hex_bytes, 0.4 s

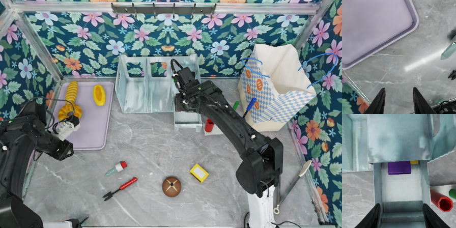R 77 684 467, -1 88 48, 100 3 -2, 62. L -371 711 280, 7 99 15, 89 1 -46, 39. Camera 853, 1 85 53, 100 -1 0

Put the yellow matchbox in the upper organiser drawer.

5DF8976296FD7769F152C800800800800800800918
